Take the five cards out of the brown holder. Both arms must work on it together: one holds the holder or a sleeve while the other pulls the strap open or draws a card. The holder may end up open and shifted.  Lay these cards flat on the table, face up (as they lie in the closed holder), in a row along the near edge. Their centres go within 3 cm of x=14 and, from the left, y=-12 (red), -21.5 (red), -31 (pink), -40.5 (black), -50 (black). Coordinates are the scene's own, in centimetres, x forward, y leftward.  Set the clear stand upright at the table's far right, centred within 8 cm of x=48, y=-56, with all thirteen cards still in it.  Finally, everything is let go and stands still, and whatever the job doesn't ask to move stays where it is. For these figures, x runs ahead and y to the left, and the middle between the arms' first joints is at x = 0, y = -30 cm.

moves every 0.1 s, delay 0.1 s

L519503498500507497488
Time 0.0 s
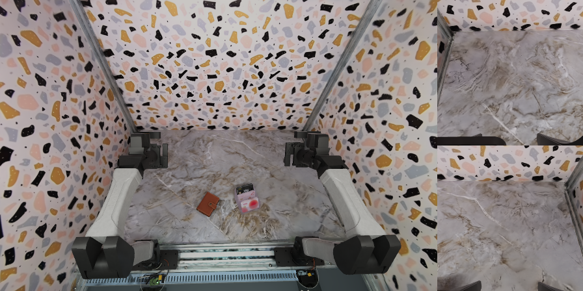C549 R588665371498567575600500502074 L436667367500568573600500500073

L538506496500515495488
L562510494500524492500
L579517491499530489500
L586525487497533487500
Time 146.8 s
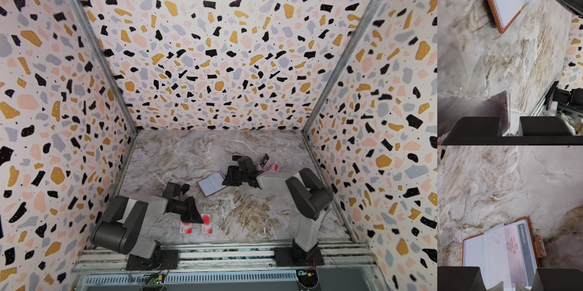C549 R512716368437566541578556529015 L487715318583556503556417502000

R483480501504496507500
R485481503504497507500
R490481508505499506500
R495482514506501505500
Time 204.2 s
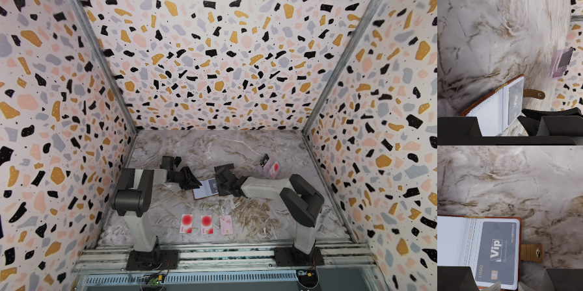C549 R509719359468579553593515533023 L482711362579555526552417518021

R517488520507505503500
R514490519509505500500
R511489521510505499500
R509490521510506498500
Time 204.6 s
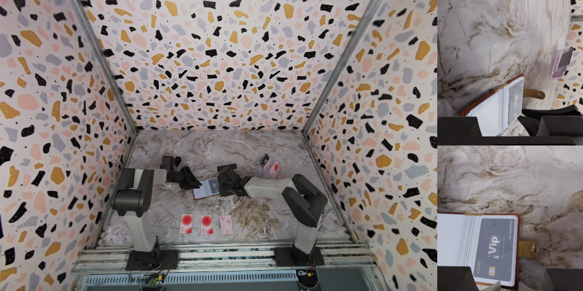C549 R510720358466579551592518533023 L482711362579555526552417518021

R508492522510506498500
R508492522510506498500
R508493522510506498500
R508493522510506498500
R508493522510506498500
R508493522510506498500
R508493522510506498500
R508493521510506498500
R508493521510506498500
R507493520510506499500
R506493517508505499500
R505494514506504499500
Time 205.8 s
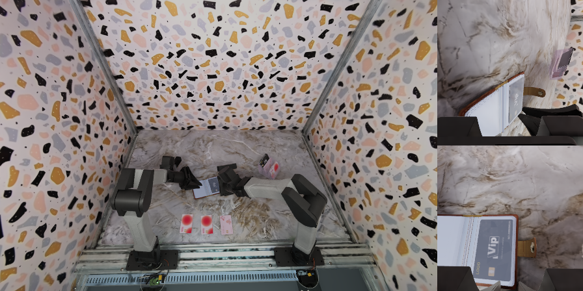C549 R510720361468577555593516532023 L482711362579555526552417518021

R504495510504502499500
R502495506
R501496503
R500497501
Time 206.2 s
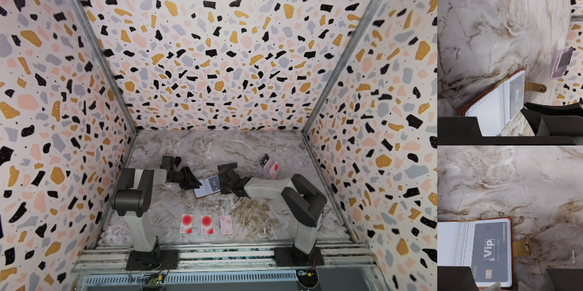C549 R511719363471575559594513531023 L482711362579555526552417518021

R498497500
R498497499
R497497498
R497497498
R497497498
R497497498
R497497498
R497497498
R497494498
R497490498
R498487499
R498484501
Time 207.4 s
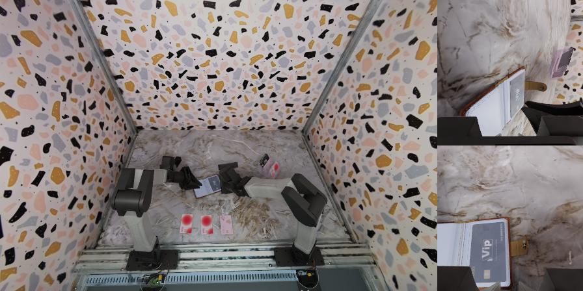C549 R512719363471576559595512530023 L482711362579555526552417518021

R500483508
R500481513
R499482513501499503500
R498487510
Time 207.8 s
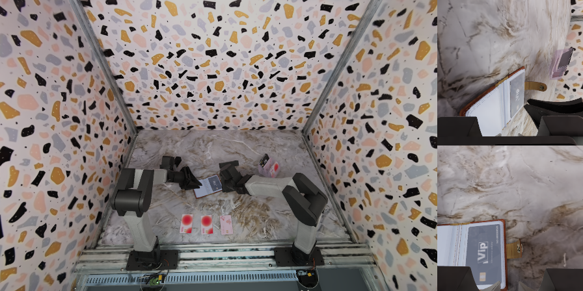C549 R514718366472576559595512529023 L482711362579555526552417518021

R497491507
R496493507
R495493506
R494496505
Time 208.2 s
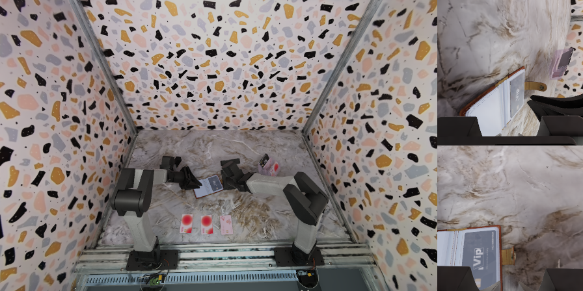C549 R515717368471576559595513530023 L482711362579555526552417518021

R494500504
R494501503
R494503503
R494503503
R494502503
R494502503
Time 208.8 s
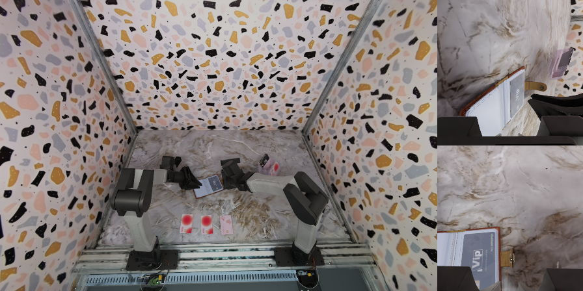C549 R515717368471576559595513530023 L482711362579555526552417518021

R494501503
R494500504
R494498504
R495496504
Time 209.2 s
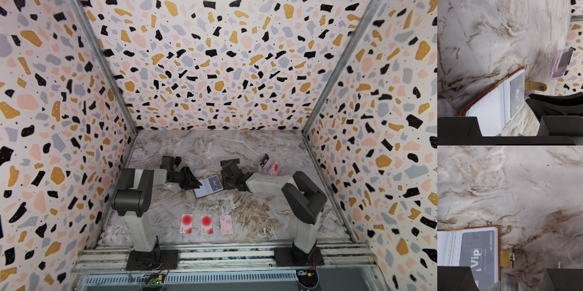C549 R514719368471576558594513530023 L482711362579555526552417518021

R496495504
R498497502
hold
hold
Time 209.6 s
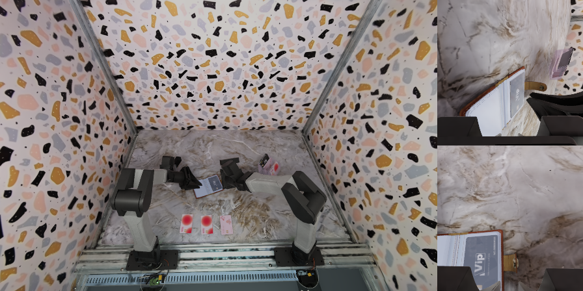C549 R513718369470575559594514531023 L482711362579555526552417518021

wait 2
R499501499
R498501498
R497502498
R496502497
R496502497
R497502497
R498502498
R497502498
R498501498
R498501498
R498500497
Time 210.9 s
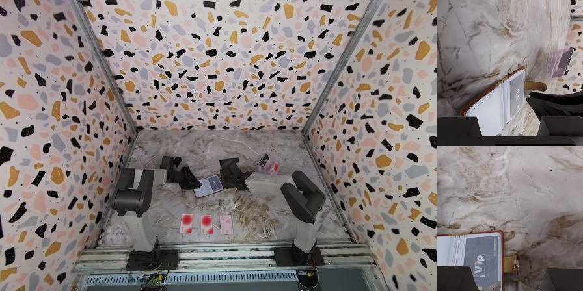C549 R513718370470575559594514531023 L482711362579555526552417518021

R498500498
R499500498
hold
hold
hold
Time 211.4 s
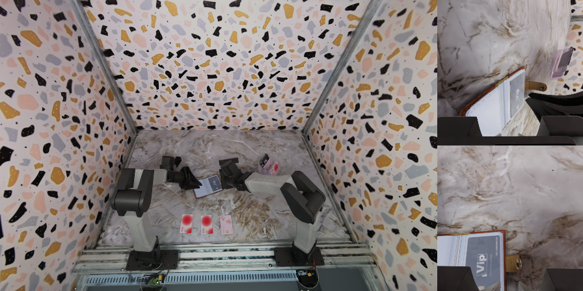C549 R512718369469575559594514531023 L482711362579555526552417518021

R501502499
R502504500
R502506499
R503509499
R503510498
R504511496
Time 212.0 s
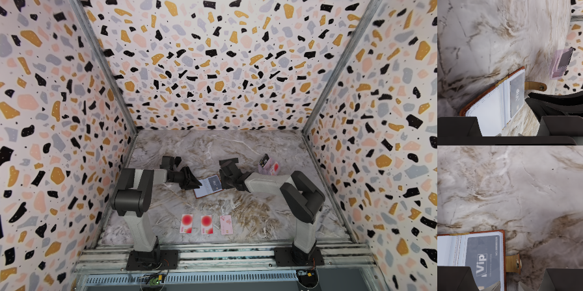C549 R512718369469575559594514531023 L482711362579555526552417518021

R504512493
R504514490
R502513489
R501513488
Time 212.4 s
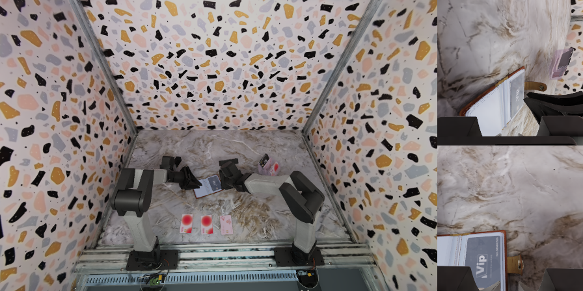C549 R511719369468574559594515531023 L482711362579555526552417518021

R500513488499501496500
R501513489500501494500
R501512491500502491500
R502512492500502489500
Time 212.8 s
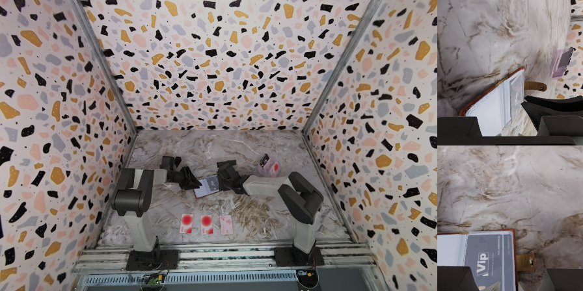C549 R508719367468573561594515532023 L482711362579555526552417518021

R504512494499502489500
R507511494499502488500
R509510495499502487500
R511510497499502487500
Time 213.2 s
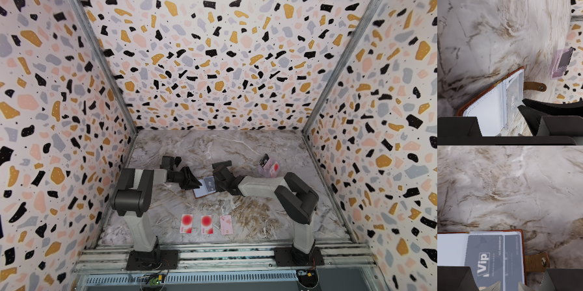C549 R504719366471573562594510532023 L482711362579555526552417518021

R512510498499502488500
R515510498499502490500
R516510498499502491500
R516510498499502492500
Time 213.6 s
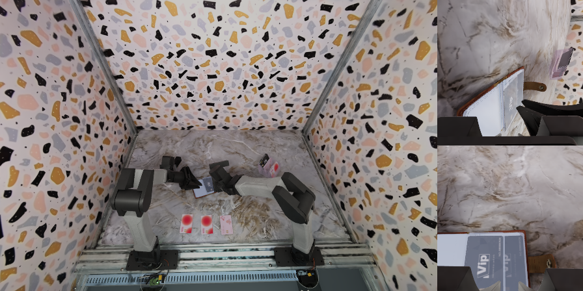C549 R503718366474573563595506532023 L482711362579555526552417518021

R515510498499502492500
R515510497499501492500
R514510497498501492500
R513510497498501493500
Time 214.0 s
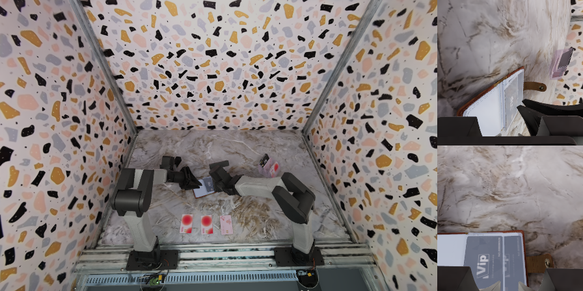C549 R504718367475573564595505531023 L482711362579555526552417518021

R512510497498500494500
R510510496498500495500
R509510496498500495500
R509509496497500496500
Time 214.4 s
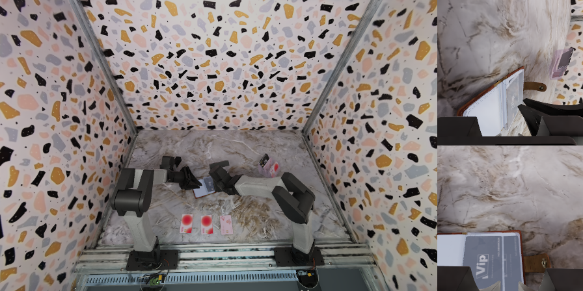C549 R505718367477573564595503531023 L482711362579555526552417518021

R509509496497500496500
R508509495497499496500
R507509494497499496500
R507509494497499496500
R507509494497499496500
R507509494497499497500
R507509494497499497500
R506509494497499497500
R506509494497499497500
R506509494497499497500
R506509494497499497500 L506504506500498500500
R507509494497499497500 L511507511500496500500
R506509494497499497500 L513509515500495500500
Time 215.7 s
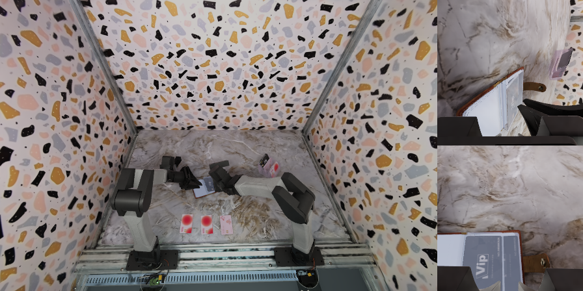C549 R505718367477573564595503531023 L482711363579555527552416518021

R506509494497499497500 L511511512499495501500
R506509494497499497500 L511514508498496501500
R506509494497499497500 L511514506498497501500
R506509494497499497500 L510514504498498501500
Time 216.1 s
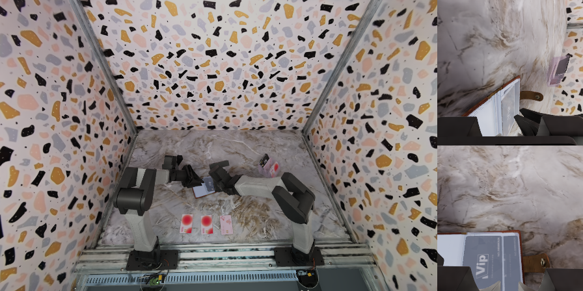C549 R505718367477573564595503531023 L485712367578554532551416518021

R506509494497499497500 L510514502497499501500
R506509494497499497500 L509513502497499501500
R506509494497499497500 L508512502497499501500
R506509494497499497500 L509511503
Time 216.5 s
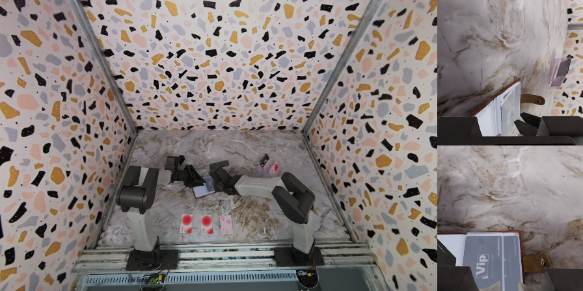C549 R505718367477573564595503531023 L487713367578554531551416519021

R506509494497499497500 L510510504
R506509494497499497500 L509508504
R506509494497499497500 L507507504
R506509494497499497500 L504506504
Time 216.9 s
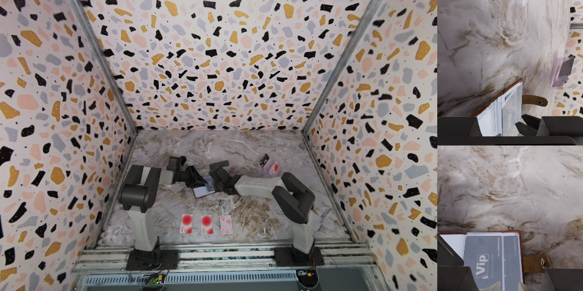C549 R505718367477573564595503531023 L488715367578555531551416520021

R506509494497499497500 L503506504
R506509494497499497500 L503506504
R506509494497499497500 L503506504
R506509494497499497500 L503505503
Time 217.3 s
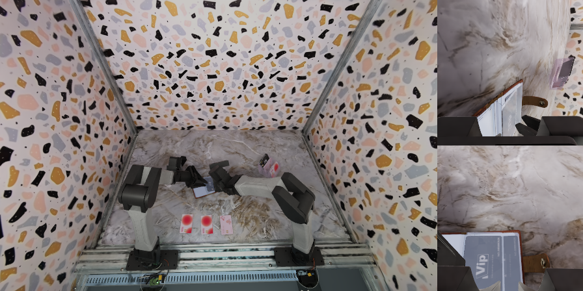C549 R505718367477573564595502531023 L489716367578555531551417521021

R506509494497499497500 L503501504
R506509494497499497500 L502497504
R506509494497499497500 L501498504
R506509494497499497500 L500498502
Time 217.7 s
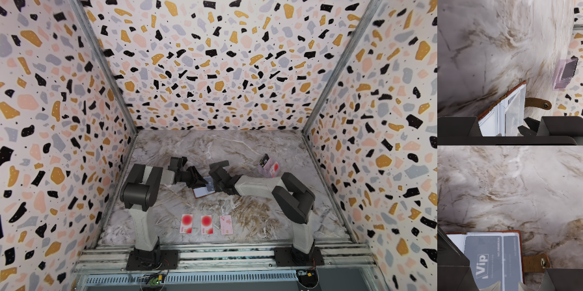C549 R505718367477573564595502531023 L489716368577556531551417521021

R506509494497499497500
R506509494497499497500
R506509494497499497500
R506509494497499497500 L501499499501500497486
R506509494497499497500 L502499499503500494486
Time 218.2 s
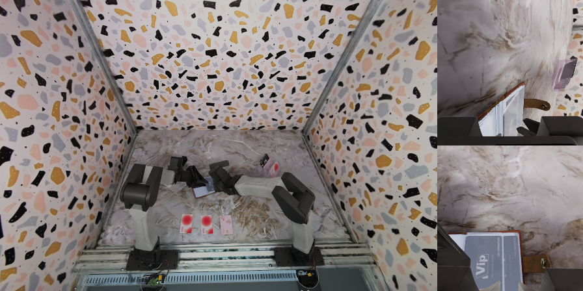C549 R505718367478573564595502531023 L489716368577556531552417521016

R506509494497499497500 L503498498504500490500
R504509492496499498500 L504493496505501486505
R504508492496499498500 L503494494504502485500
R504508491496499498500 L503494493504503485500
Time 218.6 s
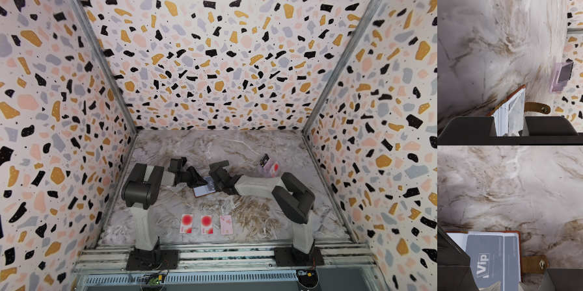C549 R506718368479573565595501530023 L490717370579551535547414519005

R504508492496499498500 L501494493504503486500
R504508492496499499500 L500494492504503488500
R505508492496499499500 L501494492502503490500
R505508492496499499500 L501495492501503493500
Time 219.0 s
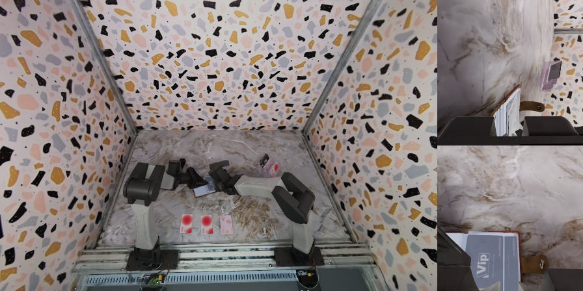C549 R506718368479573565595500530023 L490717370583542536539409516005

R504508491496499499500 L501496492500503494500
R504508491496499499500 L501497492501503495500
R504508491496499499500 L501497492501503496500
R505508492496499499500 L501498493500502496500
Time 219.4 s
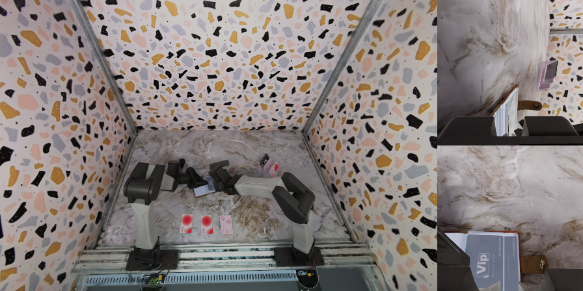C549 R506718368479573565595500530023 L490717370584539537537408514005

R505509492496499499500 L501498493499502497500
R504509492496499499500 L501498493498502498500
R504509491496499499500 L501499493497502498500
R504509491496499499500 L501499493497502499500
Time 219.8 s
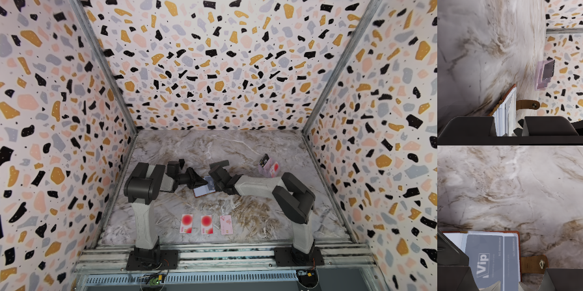C549 R506718368479573566595500530023 L490716370585537537535407513005

R504509492496499499500 L501499494497502499500
R504509492496499499500 L501499494497502499500
R504509492496499499500 L501499494497502499500
R504509492496499499500 L501499494497502499500
R504509492496499499500 L501500494497502499500
R504509492496499499500 L500500494497502499500
R504509492496499499500 L500500495
R504509492496499499500 L500500496
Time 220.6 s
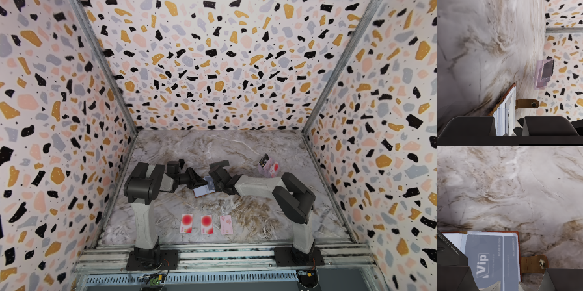C549 R506718368479573566595500530023 L490716369586537536534407513006

R504509492496499499500
R504509492496499499500
R504509491496499499500
R504509492496499499500
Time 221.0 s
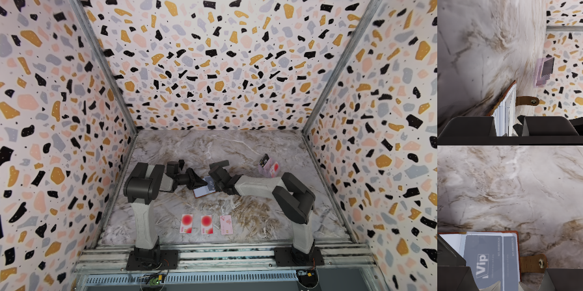C549 R506718367479573565595500530023 L490716368586537535533407515006

R504509492496499499500
R504509492496499499500 L502501502
R504509492496499499500 L503501502
R504509492496499499500 L503501503
R504509492496499499500 L504501503
R503509491496499499500 L504501503
R503509492496499499500 L504501503
R504509492496499499500 L504501503
R504509492496499499500 L504501503
R504509492496499499500 L504501503
R504509492496499499500 L503501503
R504509492496499499500 L503501503
R504509492496499499500 L503501503
R504509492496499499500 L503501503
R503509492496499499500 L502501503
R503509492496498499500 L502500503
R503509492496499499500 L502501503
R503509492496499499500 L502501503
R503509492496499499500 L502500503
R504509493496499499500 L502501503
R504510493496499499500 L501501503
R503510492496499499500 L500502502
R502510492496498499500 L500502502
R502511492496499499500 L499503502
R502511493496499499500 L499503502
R501511493496499499500 L500503502
R501511493496499499500 L500503502
R501511493496499500500 L500503502
R501511493496499499500 L500503502
R501511493496499499500 L500503502
R501511493496499499500 L500503502
R501511493496499500500 L499502502
R501511493496499500500 L499502502
R501511493496499499500 L500502502
R501511493496499499500 L500502502
R501511493496499500500 L500502502
R501511493496499499500 L500502502
R501511493496499499500 L499502502
R501511493496499500500 L500502502
R501511493496499500500 L499503502
R501511493496499499500 L499503502
R501511493496499499500 L499504502
R501511493496499500500 L499504502
R501511493496499500500 L499504502
R501511493496499500500 L499504502
R501511493495499499500 L499504502
R501511493495499500500 L499504502
R501511493496499500500 L499504502
R501511493496499500500 L499504502
R501511492496499500500 L499504502
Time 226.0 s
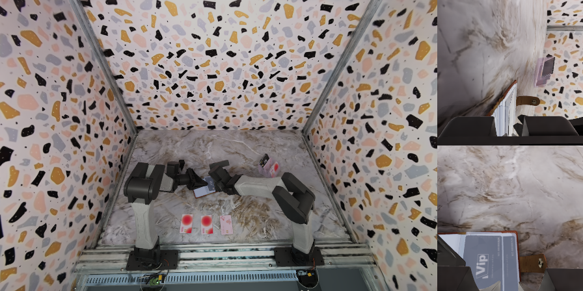C549 R506718367480573566596499530023 L490716368586537534534407515005

R501511493496499500500 L499504502
R501511493496499500500 L499504502
R501511493496499500500 L499504502
R501511493496499500500 L499504502
R501511493496499500500 L499504502
R501511493496499500500 L499504502
R501511493496499500500 L499504502500499503500
R501511493496499500500 L499504502499499506500
R501511493496499500500 L499504502498499509500
R501511493496499500500 L499503502497499511500
R501510493496499500500 L498503501499499511500
R500510492496498500500 L497502501500499508500
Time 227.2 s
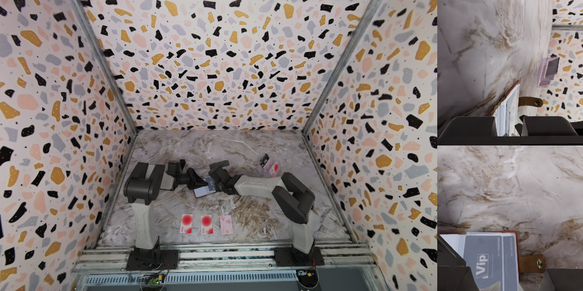C549 R507718368481573566596498529023 L491717368585542532538409518005

R499510492495498501500 L496500501501499506500
R499509492495498501500 L496500501501498505500
R499510492495498501500 L496500501501498505500
R498510492495498501500 L495500502501498504500
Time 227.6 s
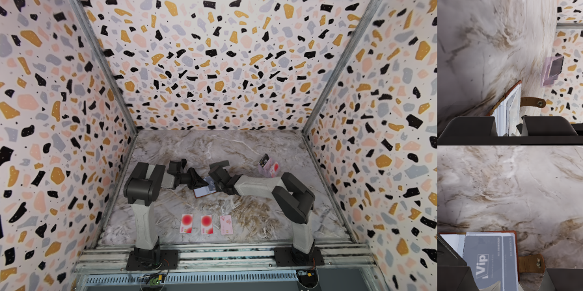C549 R507718368481573566596498529023 L491717368584544531540410518005

R498510492495498501500 L494499503501497503500
R498509492495498501500 L492499505501497502500
R498509492495498501500 L493499506502497501500
R498510492495498501500 L494499506502498501500
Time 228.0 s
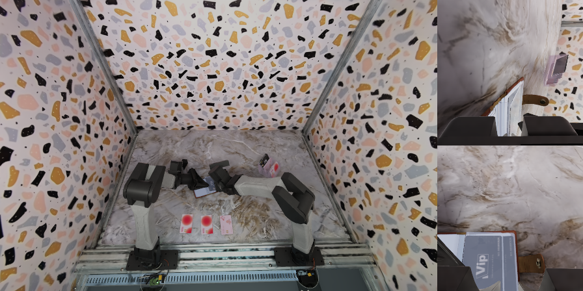C549 R507718368481573566596498529023 L492718366583547530543412519005

R498510492495498501500 L496498505
R498510492495498501500 L496498505
R498510492495498501500 L497499505
R498510492495498501500 L498498504
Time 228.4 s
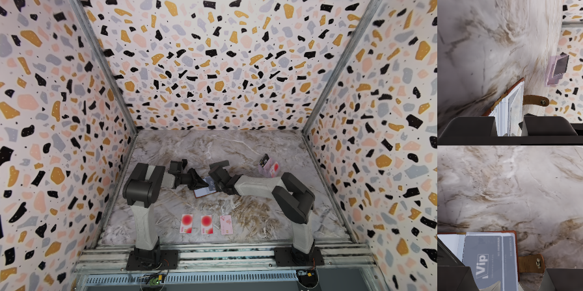C549 R507718368481573566596498529023 L491718367582547531544412518005

R498510492495498501500 L499498503
R499510492495498501500 L499498503
R499510492495498501500 L500499502
R498510492495498501500 L500498502
R498510492495498501500 L501499501
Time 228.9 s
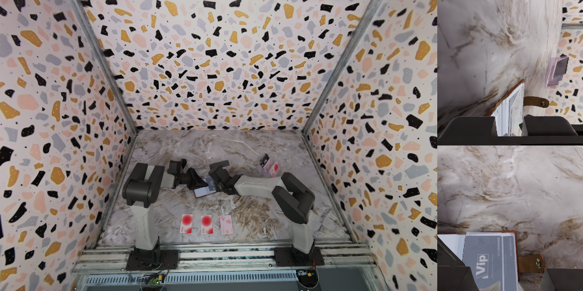C549 R507718368481573566596498529023 L490718367582547532544412518005

R498509492495498501500 L501498501
R498510492495498501500 L501499501
R498510492495498501500 L501499501
R498510492495498501500 L501499501
R498509492495498501500 L501499501
R498509492495498501500 L501499501
R498510492495498501500
R498510492495498501500 L501498501501500499508
R498509492495498501500 L501497501501500499508
R498510492495498501500 L500498501500500500505
R498509492495498501500 L499500500
R498510492495498501500
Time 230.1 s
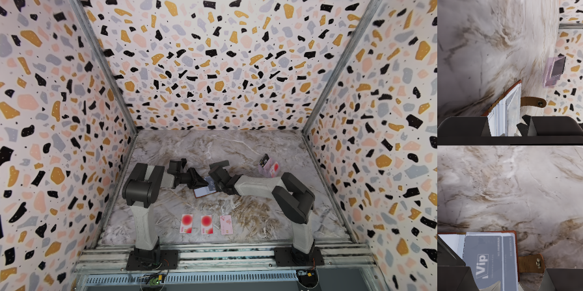C549 R507718368482573566596498529023 L491717368583546532543411517012

R498510492495498501500
R498510492495498501500
R499510492495498501500
R499510492495498501500
R498510492495498501500
R498510492495498501500
R498509492495498501500
R498510492495498501500
R498509492495498501500
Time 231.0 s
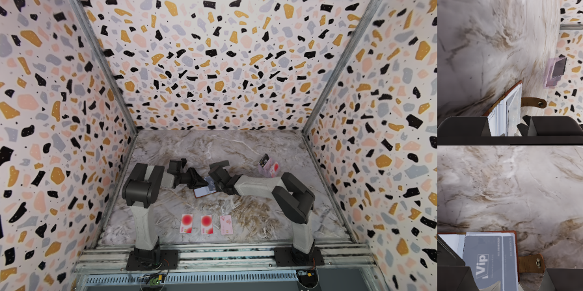C549 R507718368482573566596498529023 L491717368582547532543412518012

R498509492495498501500
R498509492495498501500
R498509492495498501500
R497509491495498501500
R495510491495498501500
R494510490495498501500
R493509490495498501500
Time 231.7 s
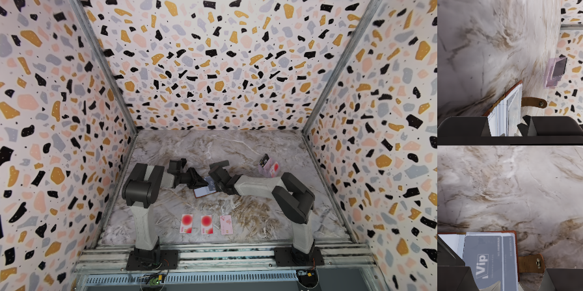C549 R507718368482573566596498529023 L490717368582547532543412518012

R493509490496498502500
R493510490496498502500
R493510490496498502500
R493510490496498502500
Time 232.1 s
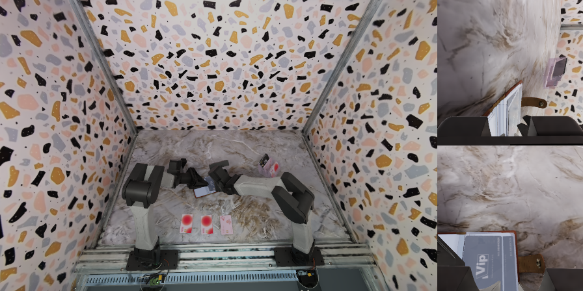C549 R507718368482573566596497529023 L490717368582547532543412518012

R493510490495498502500
R493510490495498502500
R493510490495498502500
R493510490495498503500
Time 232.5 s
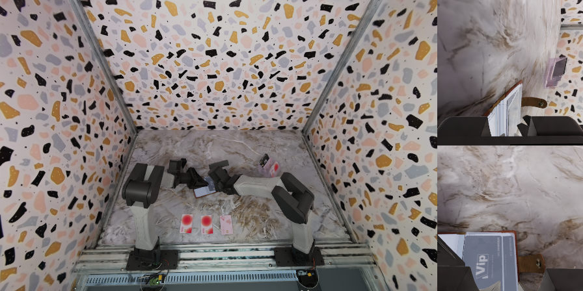C549 R507718368483573566596497529023 L490717368582547532543412518012

R493510490495498503500
R493510490495498503500
R493510490495498503500
R493510490495498503500
R493510490495498503500
R493508491495498503500
R494507492495498503500
R494506493495498503500
R494505494495498503500
R493505493495498503500
R493505493496498503500
R493505493496498503500
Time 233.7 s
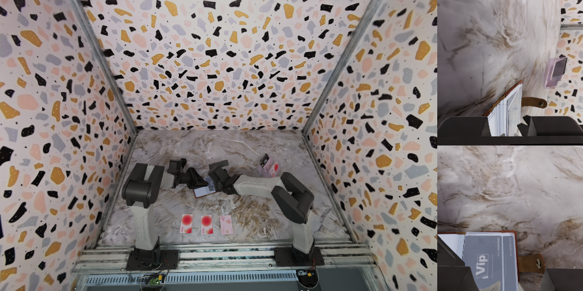C549 R507718368483574566596496529023 L490717368582547532543412518012

R494505493496498503500
R494505494496498503500
R494505494496498503500
R495505494496498503500
R495505494496498503500
R495505494496498503500
R495505494496498503500
R495505494496498503500
R495505494496498503500
R495505494496498503500
R495505494496498503500
R494505494496498503500
R495505494496498503500
R495505494496498503500 L499500499
R495505494496498503500 L498499499
R495505494496498503500 L497499499
R495505495496498503500 L497499498
R495505494496498503500 L498499498
R495505494496498503500 L499499497
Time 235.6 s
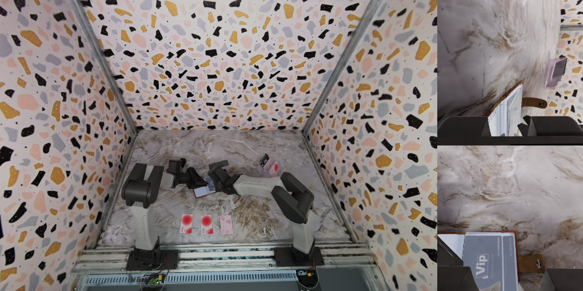C549 R507718368483574566596496529023 L490717368582547533544412518012

R494505494496498503500 L499499497
R495505494496498503500 L499500497
R495505494496498503500 L500500497
R495505494496498503500 L500500497
R495505494496498503500 L500500497
R495505494496498503500 L500501498
